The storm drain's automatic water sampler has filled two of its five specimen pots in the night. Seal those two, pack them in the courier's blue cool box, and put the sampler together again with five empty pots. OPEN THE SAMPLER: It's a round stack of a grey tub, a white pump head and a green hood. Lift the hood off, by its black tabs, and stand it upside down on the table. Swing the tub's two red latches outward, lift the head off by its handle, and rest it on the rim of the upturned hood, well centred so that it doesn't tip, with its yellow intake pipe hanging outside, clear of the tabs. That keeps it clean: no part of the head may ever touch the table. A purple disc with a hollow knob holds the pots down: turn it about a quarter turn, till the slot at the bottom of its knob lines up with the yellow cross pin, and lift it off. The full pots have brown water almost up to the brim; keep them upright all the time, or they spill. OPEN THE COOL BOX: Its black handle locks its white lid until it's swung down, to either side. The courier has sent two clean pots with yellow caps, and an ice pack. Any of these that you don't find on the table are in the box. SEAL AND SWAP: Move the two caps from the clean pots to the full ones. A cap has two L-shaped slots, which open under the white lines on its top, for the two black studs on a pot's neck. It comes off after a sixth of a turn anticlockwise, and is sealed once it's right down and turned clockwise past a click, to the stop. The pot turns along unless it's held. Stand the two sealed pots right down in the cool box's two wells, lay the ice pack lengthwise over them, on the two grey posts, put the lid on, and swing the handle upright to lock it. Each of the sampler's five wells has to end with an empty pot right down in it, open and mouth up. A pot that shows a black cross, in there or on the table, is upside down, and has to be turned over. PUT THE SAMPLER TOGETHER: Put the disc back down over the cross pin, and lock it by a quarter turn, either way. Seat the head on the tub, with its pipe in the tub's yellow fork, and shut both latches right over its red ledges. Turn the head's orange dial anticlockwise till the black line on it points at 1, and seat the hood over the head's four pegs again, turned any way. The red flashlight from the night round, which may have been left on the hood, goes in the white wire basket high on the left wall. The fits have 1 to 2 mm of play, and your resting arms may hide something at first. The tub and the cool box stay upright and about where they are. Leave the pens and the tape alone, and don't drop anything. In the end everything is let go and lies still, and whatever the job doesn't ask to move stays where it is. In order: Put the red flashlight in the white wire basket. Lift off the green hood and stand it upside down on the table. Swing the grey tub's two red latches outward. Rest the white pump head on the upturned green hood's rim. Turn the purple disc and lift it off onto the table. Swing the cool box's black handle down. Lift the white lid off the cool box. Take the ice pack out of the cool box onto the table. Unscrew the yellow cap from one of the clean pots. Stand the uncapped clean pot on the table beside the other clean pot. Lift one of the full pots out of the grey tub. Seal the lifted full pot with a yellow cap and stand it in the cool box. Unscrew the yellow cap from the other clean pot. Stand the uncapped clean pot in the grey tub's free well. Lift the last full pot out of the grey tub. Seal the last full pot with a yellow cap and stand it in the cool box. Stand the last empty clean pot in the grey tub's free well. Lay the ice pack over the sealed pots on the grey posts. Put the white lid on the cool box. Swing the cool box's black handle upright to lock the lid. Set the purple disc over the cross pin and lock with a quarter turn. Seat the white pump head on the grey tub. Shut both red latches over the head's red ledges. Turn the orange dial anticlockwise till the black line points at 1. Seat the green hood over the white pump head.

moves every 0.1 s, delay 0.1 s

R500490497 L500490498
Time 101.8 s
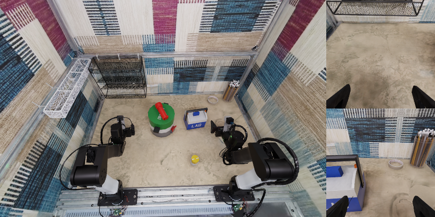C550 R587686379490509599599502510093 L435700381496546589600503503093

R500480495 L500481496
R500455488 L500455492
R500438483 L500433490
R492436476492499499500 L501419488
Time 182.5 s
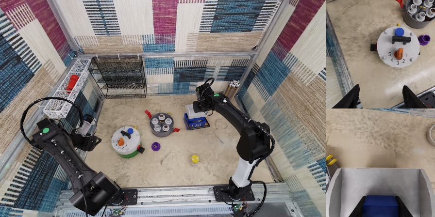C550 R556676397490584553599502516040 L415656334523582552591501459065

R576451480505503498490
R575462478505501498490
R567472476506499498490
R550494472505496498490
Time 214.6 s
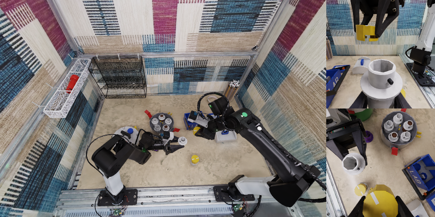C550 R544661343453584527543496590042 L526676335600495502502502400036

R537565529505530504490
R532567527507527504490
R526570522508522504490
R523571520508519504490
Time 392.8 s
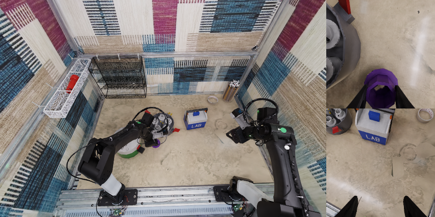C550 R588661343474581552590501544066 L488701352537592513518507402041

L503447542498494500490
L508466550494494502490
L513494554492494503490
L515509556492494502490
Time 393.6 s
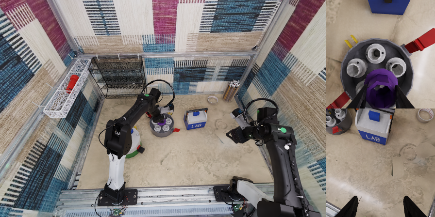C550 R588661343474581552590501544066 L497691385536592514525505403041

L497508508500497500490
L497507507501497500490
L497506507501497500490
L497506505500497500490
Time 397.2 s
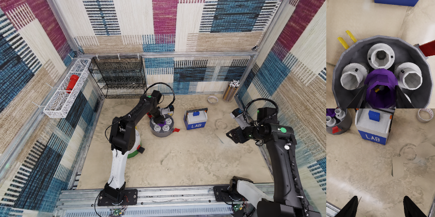C550 R588661343474581552590501544066 L497700388534594511525502403041

L500501500500491500490
L500501500500486500490
L498501501500481500490
L497501501500475501490
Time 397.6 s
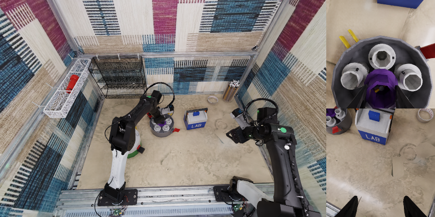C550 R588661343474581552590501544066 L497700388534593512531501405041

L497501502500471500490
L497501502500465500490
L496501502500460500490
L496501502500455500490
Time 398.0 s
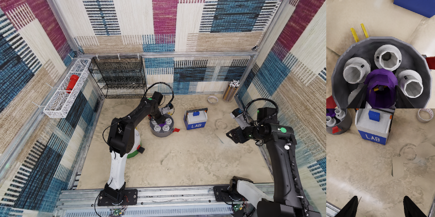C550 R588661343474581552590501544066 L497700388530594520553501415041

L496501502501451500490
L495501502501449500490
L495501502501448499490
L494501501501449499490
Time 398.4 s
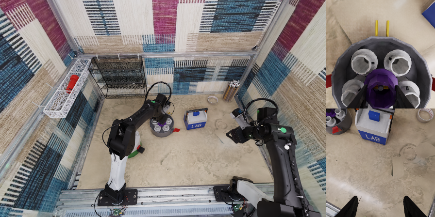C550 R588661343474581552590501544066 L497700389518594530584502445041

L495501500501451499490
L495501500501455499490
L496501500501459499490
L496501499501465499490
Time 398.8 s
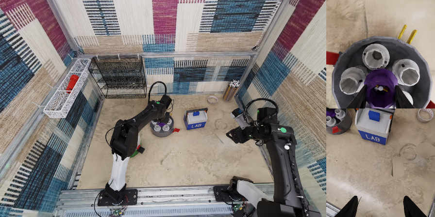C550 R588661343474581552590501544066 L496700389503594535599502485041

L497501499501470499490
L497501499501475500490
L497501499501478500490
L497501499501484500490
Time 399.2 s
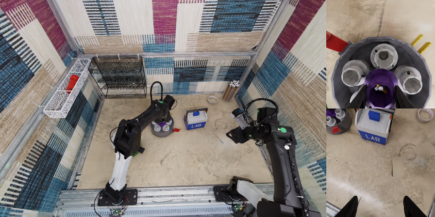C550 R588661343474581552590501544066 L496700389495594534599501512041

L498502499501489500490
L498501499501493501490
L498501499501495501490
L499502499501497502490
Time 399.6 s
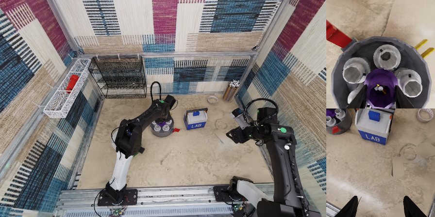C550 R588661343474581552590501544066 L496700389493594534598500521041

L499502499501497502490
L499501499
L498501499
hold
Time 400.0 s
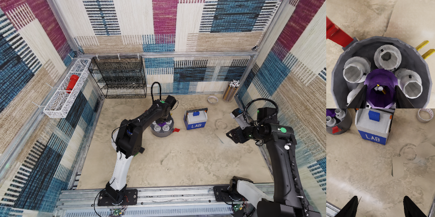C550 R588661343474581552590501544066 L496700389491593535597501523041

hold
hold
hold
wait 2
L499501499500500500514
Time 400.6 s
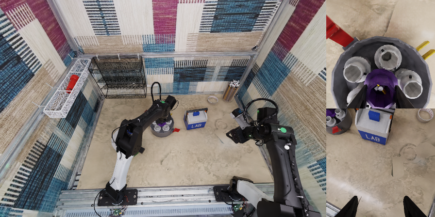C550 R588661343474581552590501544066 L496700389491593535597501524041

L499500499500500500514
L499500499500500500511
L500498501
R489501501500499500500 L501488502502500498500
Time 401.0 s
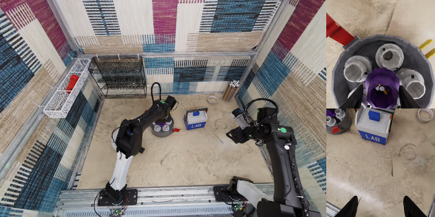C550 R588661343474581552590501544066 L496701388490594534597502524054

R478501501501497501500 L501479502504500497500
R452502503502494502500 L501465502507501495500
R435502504503494503500 L501452503510501493500
R423500506505494504495 L488442494512503493500
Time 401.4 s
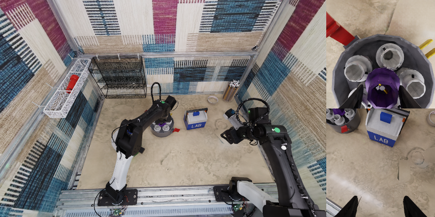C550 R577663343468582549585501553066 L495700388491593534597501524054

R423498510506498505495 L476438486512506493500
R424498515506501505494 L459442475511511496500
R422499518505501506500 L449446472510514496500
R421498519506501506494 L444451468509517497505
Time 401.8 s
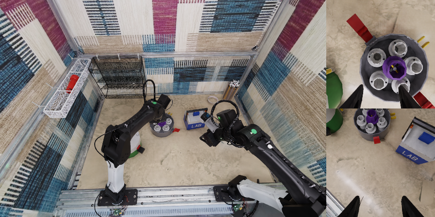C550 R549665341459580544575502567059 L486686380494591541598498519054

R418492520508500508495 L446453467509519497505
R414485520510498510494 L449455465509521497505
R412483520510496511500 L450459464508523498500
R411483518509495511494 L449463461507524499500
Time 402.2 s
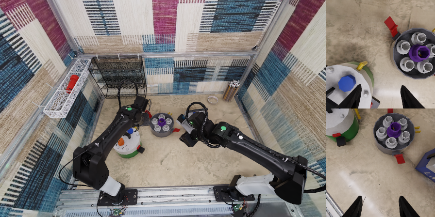C550 R522668343454579541568502573052 L464674368500589547600496507060

R409484516508494510500 L448468458506525500500
R409486515508493510494 L449473455506526500505
R409489513507493509500 L450475453505527500505
R411495515506493509495 L453477452506529500500
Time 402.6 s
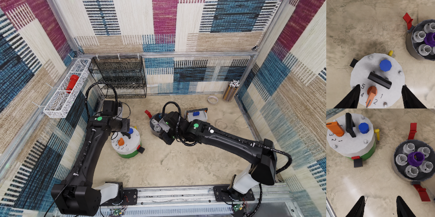C550 R494668346446575539560502580045 L441665355504586550600498495064

R412499515506493508500 L456478452506531500500
R415507518506493507500 L469478460507531499500
R416512518505493506500 L481476469510530499500
R429512516504494505500 L494478481510528499500
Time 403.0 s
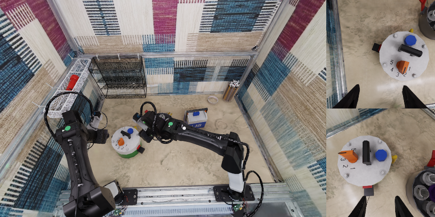C550 R466672351439570537554502584041 L419662340509587548598499483065

R442511512504495504500 L499481486510524499500
R461508506502496502500 L502482492510519499500
R470505503502496502500 L503483496510515499500
R479504501501496501500 L505484500509511499500
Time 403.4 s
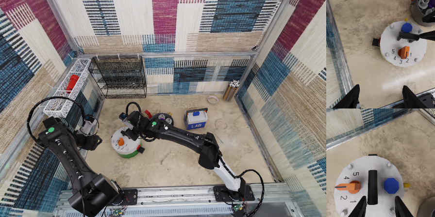C550 R448676356435567537551501586041 L414660334518586547594499467065

R483506499500497500500 L505484502509509499500
R487507497 L506485504509506499500
R490507497 L506485505508505499500
R494507495 L507486506508504499500
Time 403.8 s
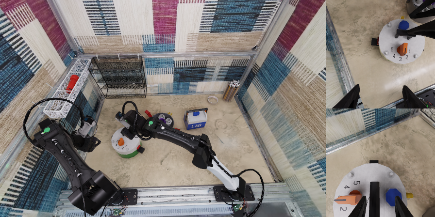C550 R444676358434566537550501587041 L413660333520586547592499461065

R494505495 L506486506508503499500
R495504496 L506486506508502498500
R494503496 L505487505507502499500
R494503496 L504490504506501499500
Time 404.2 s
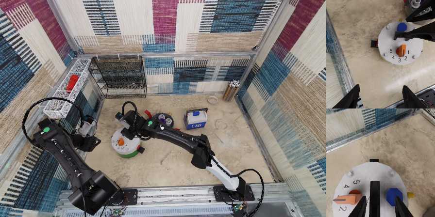C550 R444677358435567536549501587041 L414658333522584549591500459065

R495502496 L503494502504501499500
R497502497 L502497500
R498501500
hold
